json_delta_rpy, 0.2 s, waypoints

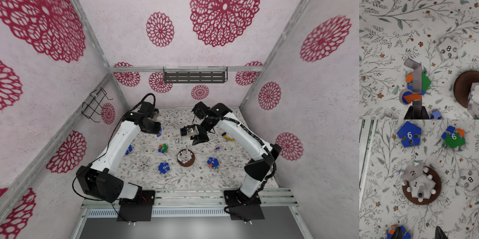R 242 -18 247, -12 40 -91, 98 21 -4, 34. L 331 202 228, 38 -18 -91, -22 -97 10, 8. Camera -56 59 799, 64 0 -77, 0 -100 0

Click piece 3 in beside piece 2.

{"right": {"position": {"x": 4.9, "y": 6.3, "z": -6.0}, "rotation": {"roll": 4.7, "pitch": 0.8, "yaw": 7.2}}, "left": {"position": {"x": -0.1, "y": -0.5, "z": -0.5}, "rotation": {"roll": -0.4, "pitch": 0.3, "yaw": 0.1}, "grip": 0.00}}
